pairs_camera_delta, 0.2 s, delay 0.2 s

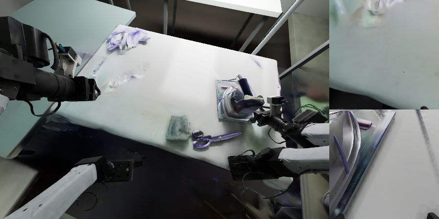R 477 -2 607, -22 -54 81, 97 -21 12, 78. L -267 -58 397, -3 -2 100, 100 -4 3, 70. Camera 562, 2 -39 -92

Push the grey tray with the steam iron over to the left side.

R: position x=-32 y=+17 z=-4 rotation rx=-4.2 ry=-1.2 rz=+0.6 grip=+2 | L: position x=+0 y=+0 z=+0 grip=-1
